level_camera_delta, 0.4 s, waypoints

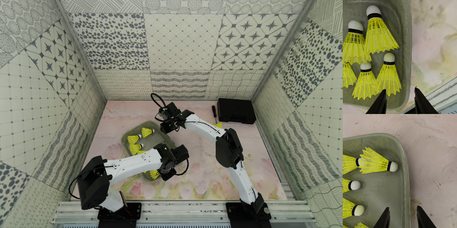R -42 780 524, -46 84 28, 77 21 61, 37. L -36 779 268, -8 98 16, 57 17 -80, 38. Camera 878, 0 77 63, 100 0 0

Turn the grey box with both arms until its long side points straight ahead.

R500500500500500500499 L509504493500496505499
